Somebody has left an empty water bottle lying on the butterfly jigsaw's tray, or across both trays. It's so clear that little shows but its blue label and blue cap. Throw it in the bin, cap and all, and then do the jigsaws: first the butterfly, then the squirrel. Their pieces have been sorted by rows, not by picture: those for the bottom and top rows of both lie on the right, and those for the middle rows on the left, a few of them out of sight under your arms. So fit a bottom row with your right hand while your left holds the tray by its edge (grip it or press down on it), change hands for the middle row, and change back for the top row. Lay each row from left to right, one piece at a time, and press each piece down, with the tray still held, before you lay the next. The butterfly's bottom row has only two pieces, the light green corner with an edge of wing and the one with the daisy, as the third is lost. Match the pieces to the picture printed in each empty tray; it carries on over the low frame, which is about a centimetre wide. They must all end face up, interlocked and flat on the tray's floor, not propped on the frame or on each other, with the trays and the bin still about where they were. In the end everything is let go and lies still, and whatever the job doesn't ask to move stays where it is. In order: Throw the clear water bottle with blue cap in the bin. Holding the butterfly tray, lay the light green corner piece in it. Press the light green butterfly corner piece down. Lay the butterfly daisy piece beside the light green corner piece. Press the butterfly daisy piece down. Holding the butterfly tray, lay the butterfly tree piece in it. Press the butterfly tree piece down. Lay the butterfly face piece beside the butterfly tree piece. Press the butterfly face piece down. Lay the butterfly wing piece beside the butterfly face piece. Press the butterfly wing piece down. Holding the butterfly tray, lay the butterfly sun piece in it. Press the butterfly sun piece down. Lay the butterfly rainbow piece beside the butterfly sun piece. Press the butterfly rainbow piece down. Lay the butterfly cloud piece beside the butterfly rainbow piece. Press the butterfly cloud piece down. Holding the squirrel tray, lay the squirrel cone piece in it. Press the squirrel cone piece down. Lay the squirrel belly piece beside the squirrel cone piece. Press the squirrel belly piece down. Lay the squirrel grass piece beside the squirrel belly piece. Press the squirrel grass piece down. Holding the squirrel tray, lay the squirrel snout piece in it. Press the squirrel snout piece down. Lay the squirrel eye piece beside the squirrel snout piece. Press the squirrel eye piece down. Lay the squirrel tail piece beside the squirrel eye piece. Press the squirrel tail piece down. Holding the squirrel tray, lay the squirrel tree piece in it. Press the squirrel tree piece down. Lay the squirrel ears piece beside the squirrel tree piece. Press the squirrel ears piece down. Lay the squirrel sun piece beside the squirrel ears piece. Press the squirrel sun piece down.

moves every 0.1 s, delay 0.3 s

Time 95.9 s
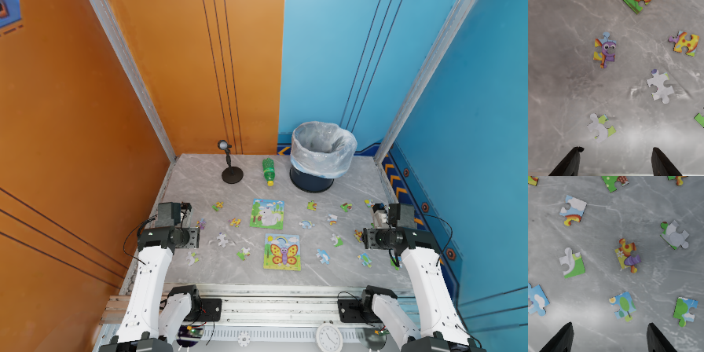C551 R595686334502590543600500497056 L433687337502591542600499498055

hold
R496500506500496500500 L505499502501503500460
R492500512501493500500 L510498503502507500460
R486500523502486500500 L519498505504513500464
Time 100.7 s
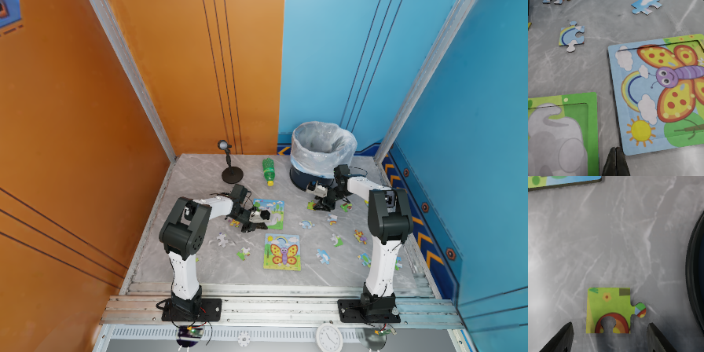C551 R559716389447583517530500595056 L503714357576563485478503403000

R501503500 L504503485494503496500
R501503499 L504503485494503496500
R501502499 L504503485494503496500
L503503486494503497500
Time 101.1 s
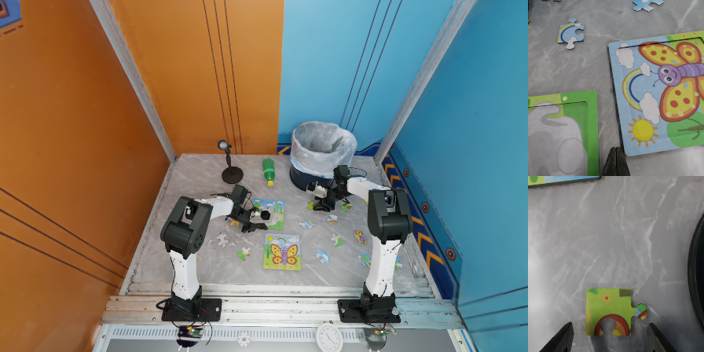C551 R559717389447583517530500595056 L503714357576563485478504403000

L502502490496502497500
L500500494497501498500
L500500496
L499500499
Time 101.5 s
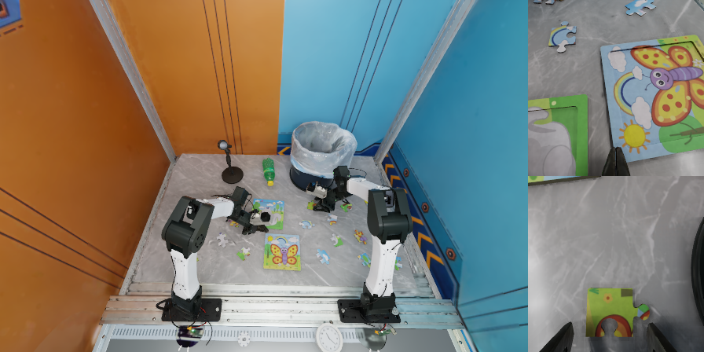C551 R559717389447583517530500595056 L504715354578560481475501403000

hold
hold
hold
hold
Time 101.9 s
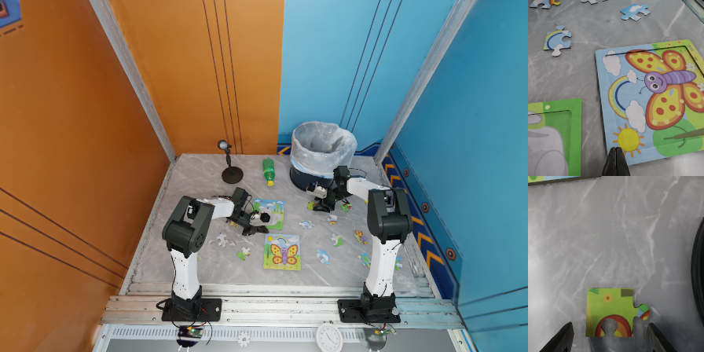C551 R559717389447583517530500595055 L504715353578559479475499403000

L499503502
L498506502
R500502500 L499508502
R500506499 L500508502
R500507499 L500506502
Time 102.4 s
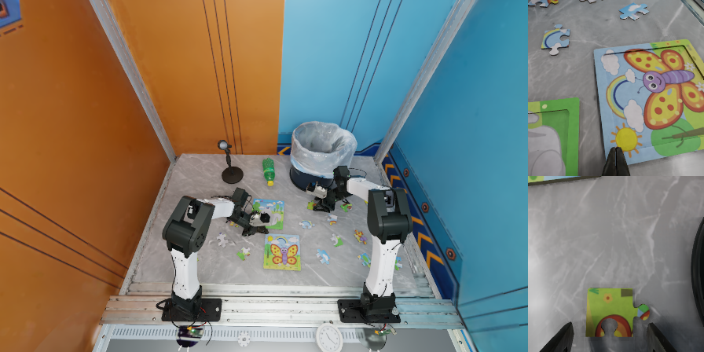C551 R559717389447583517530500595055 L504716353578559478475498403000

R500507499 L500505503
R500506500 L500504503
R500505500 L500504503
R500505500 L500504503
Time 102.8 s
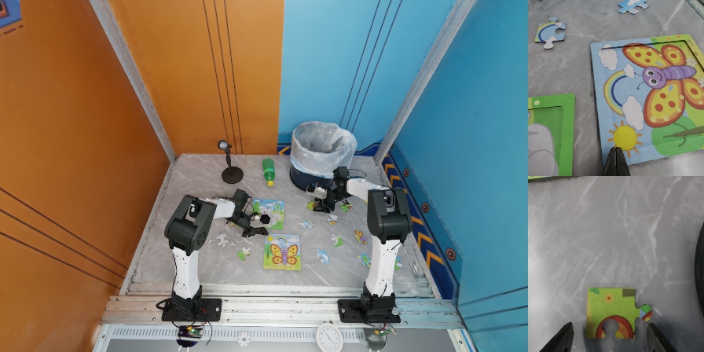C551 R559719388447583516530500595055 L503718353578559478474497403000

R500505500 L500504502
R500504500 L500504502
R500503500 L500503502
R500502500 L500502503
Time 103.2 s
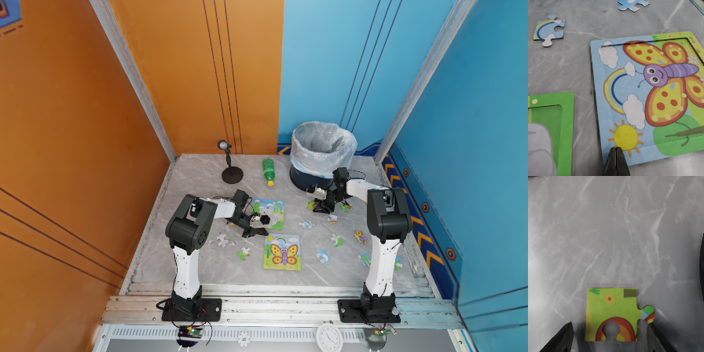C551 R559720388447583517530500595055 L503719353578559478474497403000

L500502503
L500502503
L500502502
L499501502
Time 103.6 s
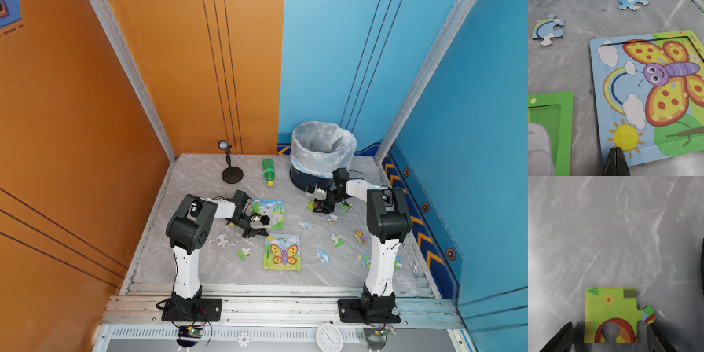C551 R559720388447583517530500595055 L504719353578559478474498403000

L499501501
hold
hold
hold
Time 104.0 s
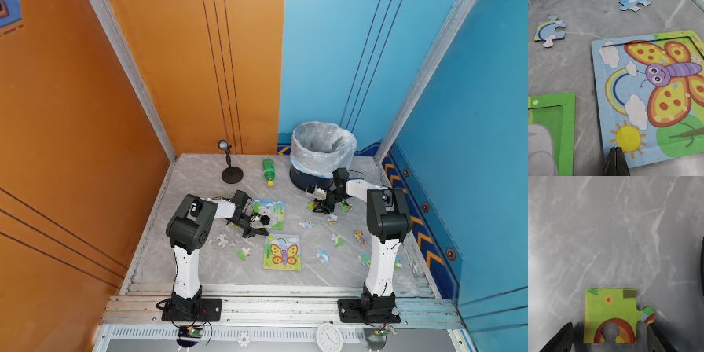C551 R559720388447583517530500595055 L504719353578558478474499403000

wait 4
R500502499500499499495 L499501501501499501507
R500502500500499499495
R500502499500500499494
R501502499500500499494
R501502499500500499494
R501502499499500499494
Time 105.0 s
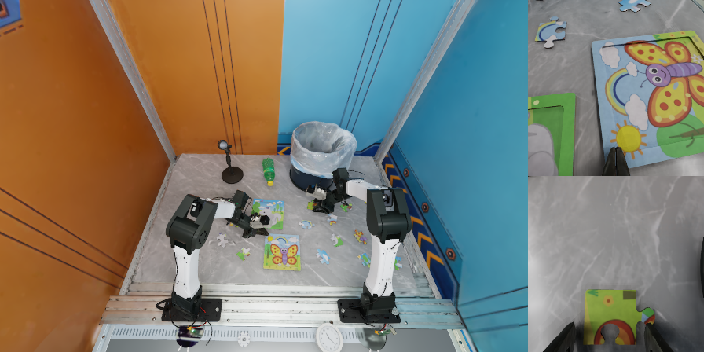C551 R559720388446583517530500595051 L504719353579558479474499403000

R501501499499500498494
R501501499500500498494
R502501500500500498494
R502501500500500498494
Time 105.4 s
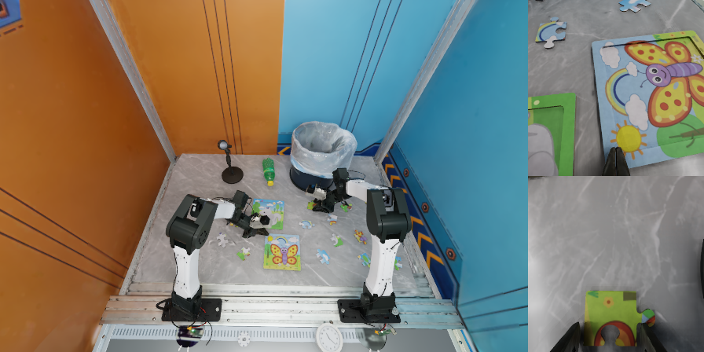C551 R559720388446582517530500595043 L504719353579558479474500403000

R502501500
R502501501
R502501501
R502492501502500499507 L498504499499500502500
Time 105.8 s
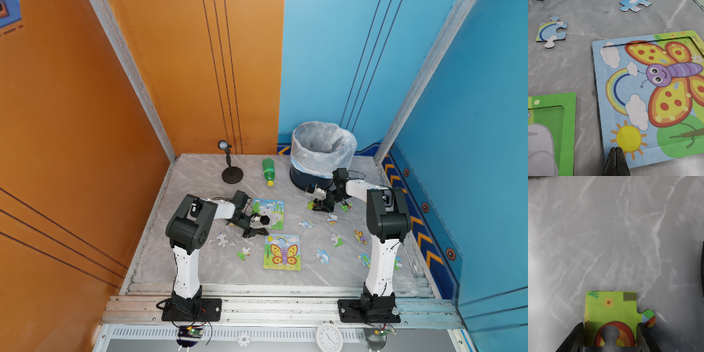C551 R559720388446582517530500595039 L504719353579558479475500403000

R502483500504500499500 L497508497498501503500
R501470500504500499500 L495510496497500504500
R502457500504500499500 L494512495497500505500
R495454493503499501500 L494513495496500505500
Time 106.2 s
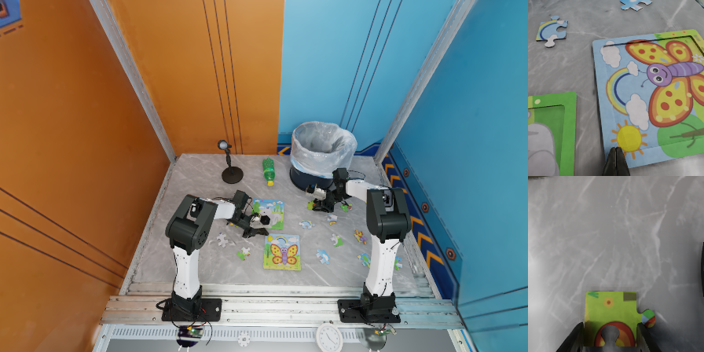C551 R559720388446583517530500595039 L504719353579558479475500403000

R487450489505498503500 L494513494496500505500
R477452481505497504500 L494513495496500505500
R471457472504497505500 L494513495496500505500
R472464470502498505500 L494513495497500505500
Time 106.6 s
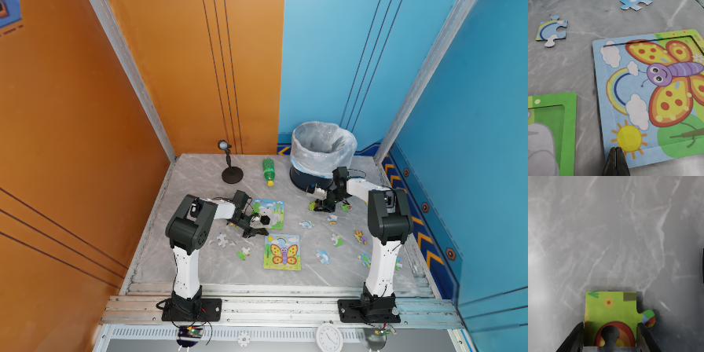C551 R559716386450585516529499596039 L504719353578558479475500403000

R472470470501499506500 L494513496497500505500
R472473471502500506500 L494513495497500505500
R471475469502500506500 L495513496497500504500
R476475479503500506500 L495513496497500504500
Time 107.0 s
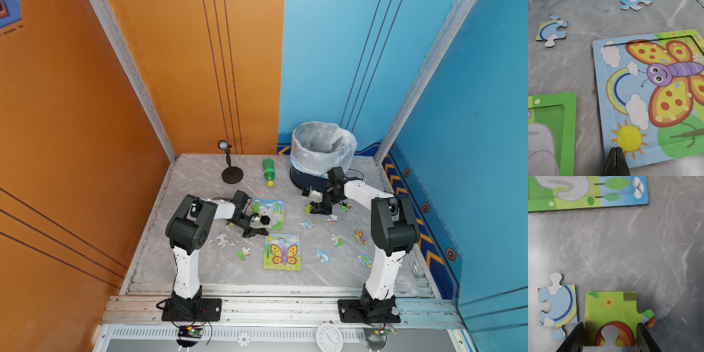C551 R551710376450585513523498597039 L504720353578558479475500403000

R475475482504501507500 L494513496497500505500
R474477481504501507500 L495513496497500504500
R471480473504500507500 L495513496497500504500
R474478481504500507500 L495513495497500504500
